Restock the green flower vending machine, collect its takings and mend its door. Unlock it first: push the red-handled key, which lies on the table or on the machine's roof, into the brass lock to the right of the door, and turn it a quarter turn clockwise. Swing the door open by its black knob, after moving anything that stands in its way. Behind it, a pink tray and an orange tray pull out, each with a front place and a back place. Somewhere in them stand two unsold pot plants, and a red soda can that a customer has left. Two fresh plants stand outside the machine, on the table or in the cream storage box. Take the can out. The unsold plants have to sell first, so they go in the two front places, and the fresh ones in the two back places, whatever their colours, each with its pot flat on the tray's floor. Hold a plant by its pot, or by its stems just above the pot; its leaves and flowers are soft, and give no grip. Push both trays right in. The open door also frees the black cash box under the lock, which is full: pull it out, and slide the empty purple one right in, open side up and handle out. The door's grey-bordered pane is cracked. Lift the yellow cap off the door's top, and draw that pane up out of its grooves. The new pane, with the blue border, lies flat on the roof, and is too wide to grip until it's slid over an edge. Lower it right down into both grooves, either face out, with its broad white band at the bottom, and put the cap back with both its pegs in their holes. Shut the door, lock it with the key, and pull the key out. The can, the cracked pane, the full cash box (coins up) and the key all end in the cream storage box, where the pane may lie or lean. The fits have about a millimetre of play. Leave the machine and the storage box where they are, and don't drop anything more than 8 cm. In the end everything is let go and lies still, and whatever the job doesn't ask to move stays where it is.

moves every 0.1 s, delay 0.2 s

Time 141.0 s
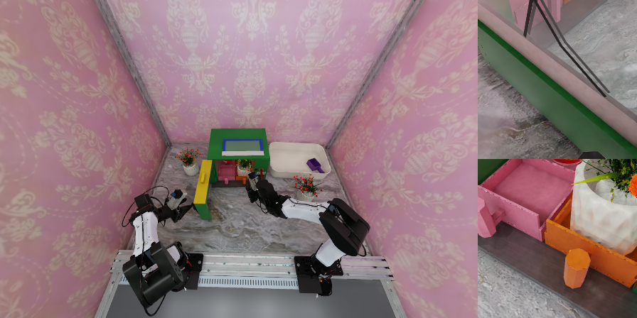C552 R510698361457553573586500551037 L438689335563549560569500428044

R458512512501495500500 L491496506495489499500
R469513506500495500500 L491497507497490500500
R470515505500495499500 L487499511496487501500
R467516506500494499500 L484501515495485502500
R457517509500493499500 L480502518494482503500
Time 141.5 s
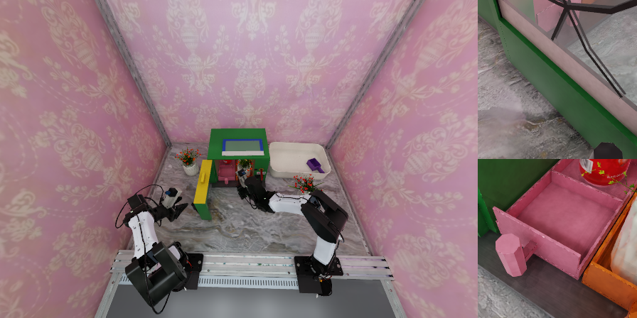C552 R498700366453552572584501554037 L435686335559549564575497433044

R467517503499494499500 L485503514495486503500
R482515497499495498500 L481504521493483503500
R495513494499497497500 L478505529492479503500
R497512495499498497500 L481504526494481503500
R497513495498498498500 L479502533494479504500
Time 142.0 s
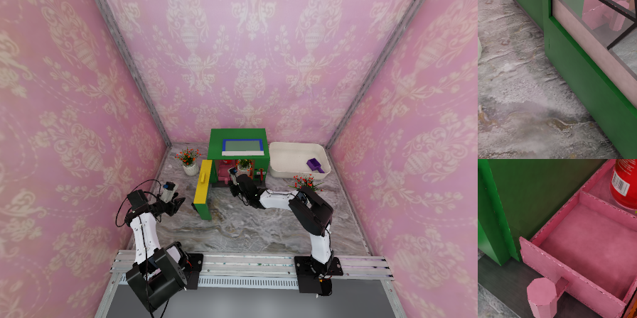C552 R487701371449550570581501558037 L430685342547553570585495447044

R497512495498498498500 L478500539494478505500
R497512495498498498500 L480499541494479506500
R498509496 L480497546494479506500
R499505497 L481495548495479507500
R500502499 L484495546495481506500
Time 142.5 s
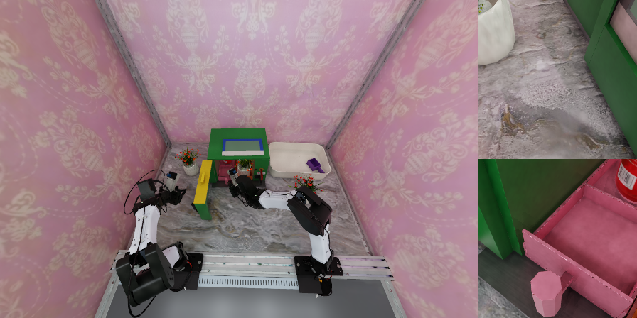C552 R487703370449552569581501559037 L427687354534562571593492463044

L485496546495481507500
L486496544495482506500
L488497542495483506500
L489497529497486505500
L490498523498488505505
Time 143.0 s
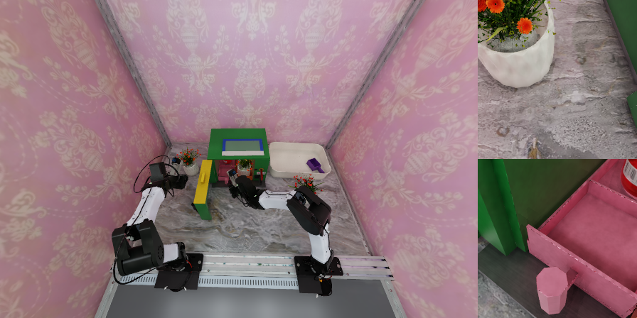C552 R486704369449552568580501560037 L426687371520570569598493479044

L491499519498489505505
L493499520497491505500
L494500517497492505500
L494500514497493504500
L495501511497493504500
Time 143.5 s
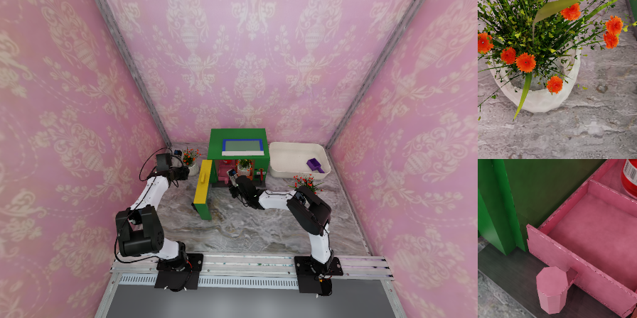C552 R486704369449552568580501560037 L425687381512573568599494489049

L496501510498494504500
L496501509498494504500
L496501509498495504500
L496501509498495504500
L496501506499496504500
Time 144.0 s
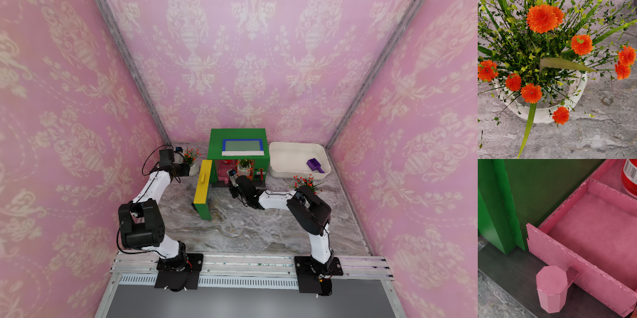C552 R486704369449552568580501560037 L426687385509574566600494493049

L496501503499497504500
L496501501499497504500
L496500502499497504500
L496500502500497504500
L496500503500498504500
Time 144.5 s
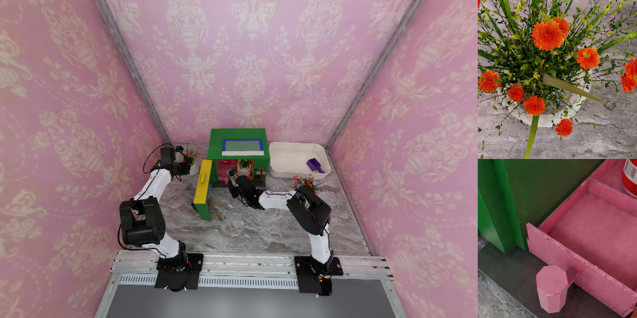C552 R486704369449552568580501560037 L425687386507575565600494495049

L497500502500498503500
L498500502
L498499502
L499498502
L500499501
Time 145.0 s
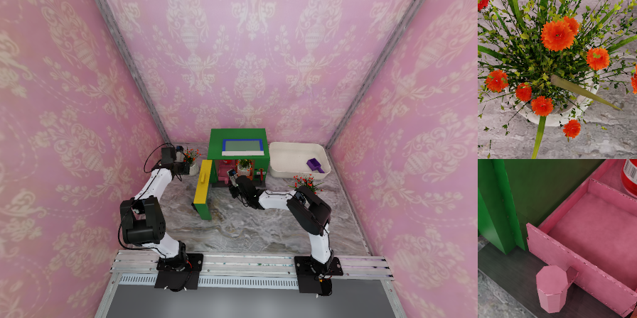C552 R486704369449552568580501560037 L425687386504576565600497497049

hold
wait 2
R495504505
R490508510
R487510513
R487507513
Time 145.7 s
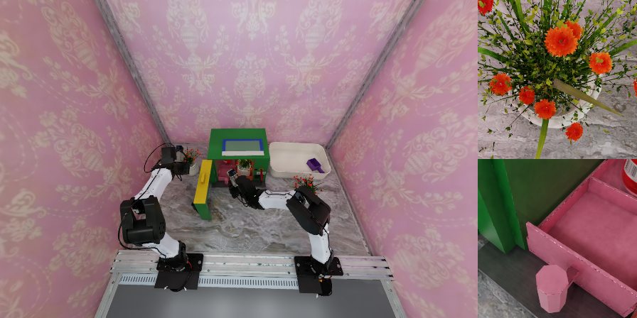C552 R486705370449553568580500560037 L424687387503576565600498498049

R489502512
R492498509
R493497508
R494499507
R494500508
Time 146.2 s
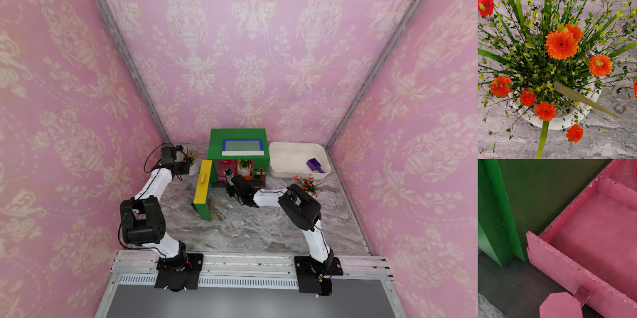C552 R482710373449553568580500560037 L424687387503575566600498498049

R494501508
R494501508
R494500507
R496498505
R498497504
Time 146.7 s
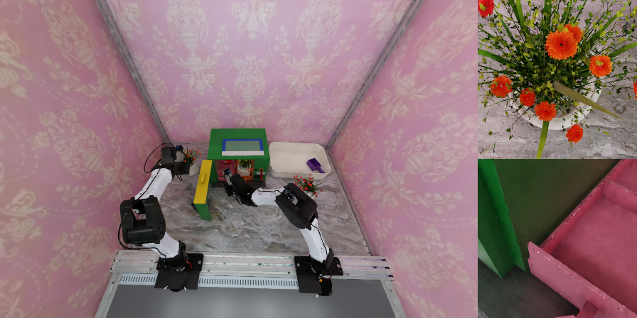C552 R480711375449553568580500560037 L424687387503575566600498498049

R499496503
R499496503
R498496503
R499496503
R499498502
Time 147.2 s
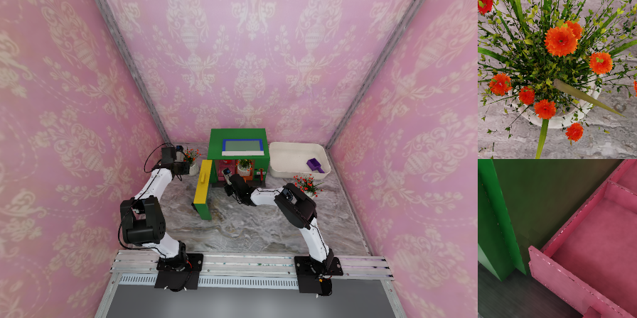C552 R479711376449553568580501560037 L424687387503576565600498498049

hold
hold
hold
R501501500500500500463
R501500500500500500463
R497500498500499500482
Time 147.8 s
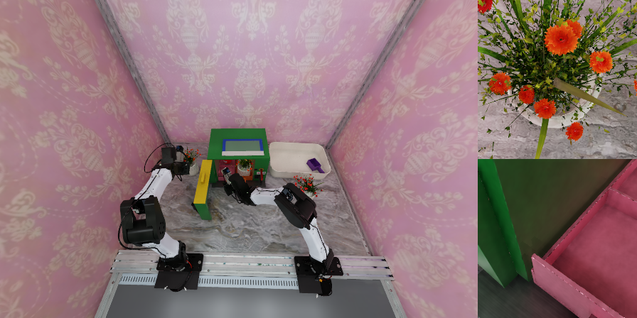C552 R479711377449552568580500560028 L424687387503576565600498498049

R499500499501500500482
R500500500501500500482
R500500489
R500500479
R501500465
R501500451
R501500452
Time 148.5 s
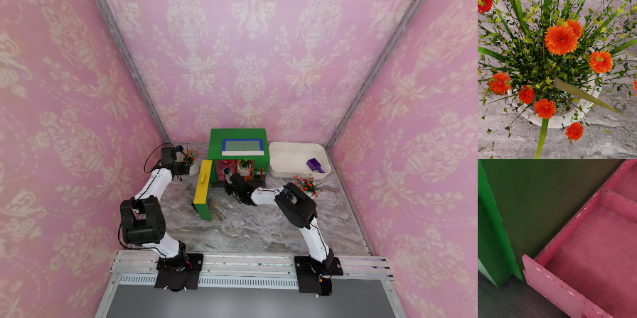C552 R479711376448552568580501560019 L424687387503576565600498498049

R501500451
R501500450
R501500451
R501499449
R501499448
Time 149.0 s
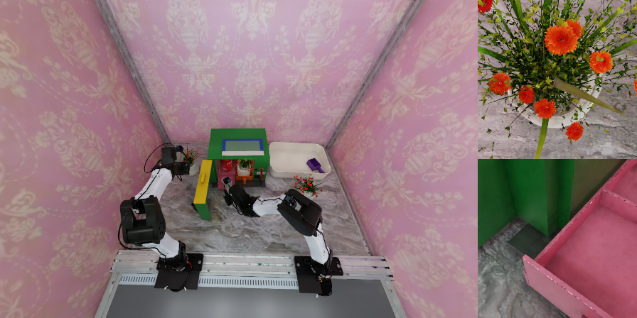C552 R479711360448551568580501560019 L424687387503576565600498498049

R501499450
R501499448
R501499447
R500499450
R500499450
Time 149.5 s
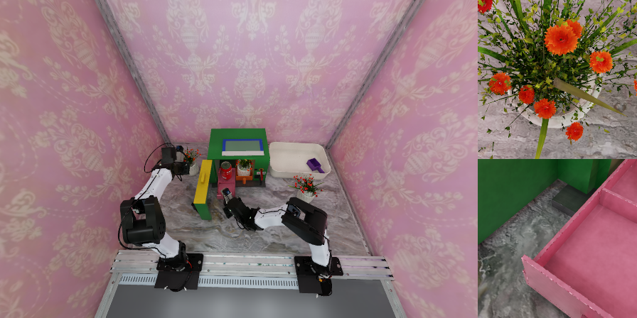C552 R479711345449552569581501559019 L424687387503576565600498498049

R500498453
R500498458
R500498461
R500498467
R499498469
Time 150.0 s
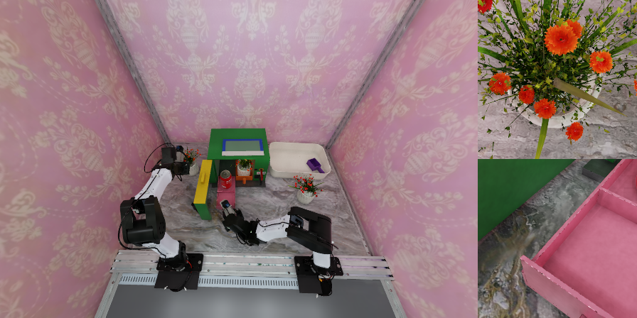C552 R479711330450552569581501558019 L424687387503576565600498498049

R499498476
R499498478
R499498479501497499490
R499498477500497499490
R499498477500497499490
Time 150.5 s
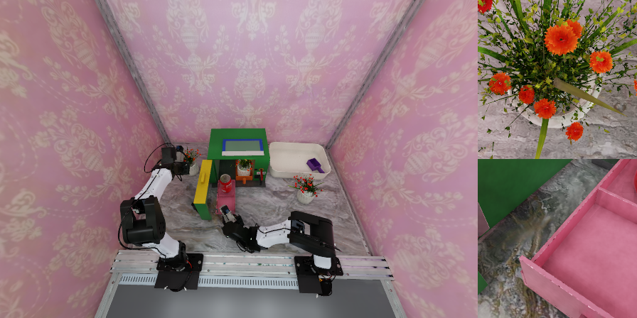C552 R479711324451552570582500557019 L424687387503576565600498498049

R499498477501496499490
R499498478501496499490
R499497481501496499490
R499498483501496499490
R498498482501496499490
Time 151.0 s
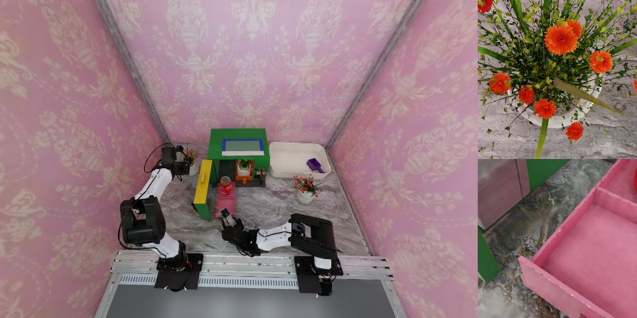C552 R479711321451552570582500557019 L424687387503576565600498498049

R498498482501496499490
R498498482501496500490
R498498482501496499490
R498498482501496499490
R498498482501496499490
R498498482501496499490
R498498482501496500522
R498498482501496500522
R498498483501496499519
R503498493
R502498494
R501498494
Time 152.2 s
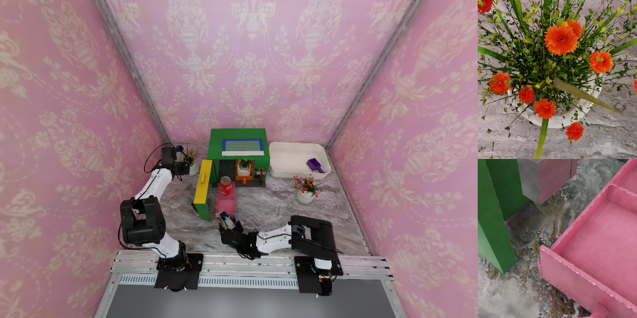C552 R478710318450552570581499559040 L424687387503576565600498498049

R509478489
R516458482498498501500
R528445497495495498500
R537445518493493495500
R545462537490490487500
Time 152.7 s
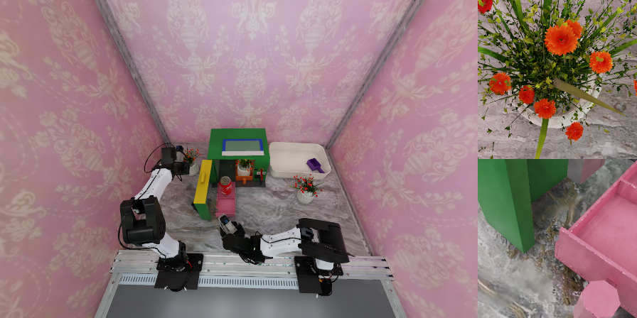C552 R480707312448553567578498562040 L424687387503576565600498498049

R548478545489487481500
R535491541490485481515
R521494536491483484515
R513495532492483488509
R506498534493485490517
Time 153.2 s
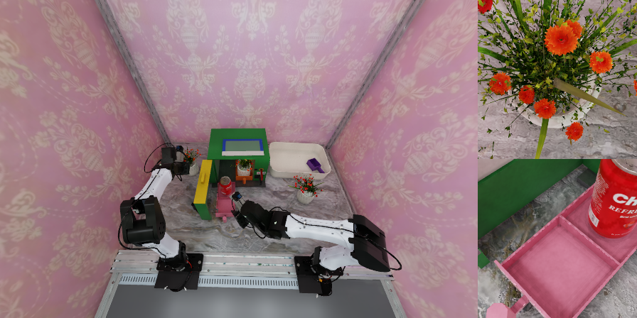C552 R495685326445563555571501570050 L424687387503576565600498498049

R502502539494487491517
R500506538495489492510
R501506528496491494500
R501503524497493496517
R501501522498494497517
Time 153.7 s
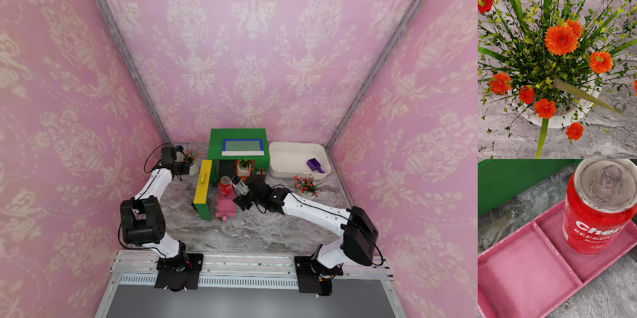C552 R497683340444572542560500580071 L424687387503576565600498498049

R500500525498496498509
R502501525498497498500
R502502522498498498500
R502502519498498498500
R503502518
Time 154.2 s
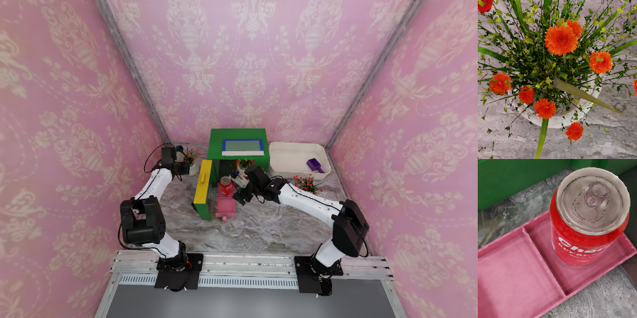C552 R497683346443574536554500584088 L424687387503576565600498498049

R503501518
R504502518498500498500
R504502518
R504502516
R504503512
